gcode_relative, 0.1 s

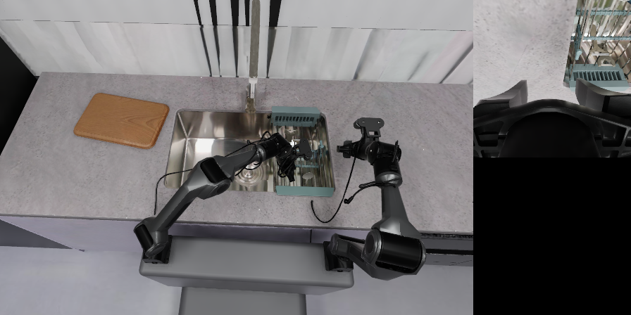R 307 -348 361, 57 2 -82, -1 100 1, 58. L 322 -151 182, 15 -27 -95, 96 26 7, 25. Camera -193 18 1177, 48 3 -87, 4 -100 -1

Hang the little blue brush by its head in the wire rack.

T1 G91 G1 X0.0 Y0.0 Z0.0 A0.0 B0.0 C0.0 S59.0
T2 G91 G1 X0.4 Y0.3 Z-2.1 A0.0 B0.2 C-3.7 S0.0
